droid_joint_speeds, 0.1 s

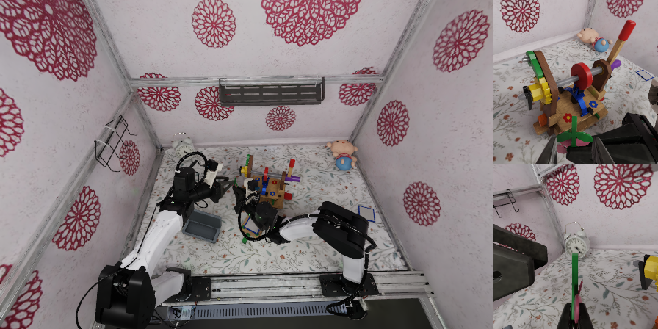R joints 59 112 51 62 24 17, 321 105 200, 81 58 4, 56 -77 -30, 3. L joints -11 68 45 -3 40 5, 321 132 249, 55 -77 -33, -76 -63 19, 28. Camera -133 65 891, 64 -1 -77, -3 -100 -1

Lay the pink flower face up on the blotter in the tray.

[-0.13, -0.19, -0.14, -0.18, -0.32, -0.61, 1.00, 0.00, 0.00, 0.00, 0.00, 0.00, 0.00, 0.71]
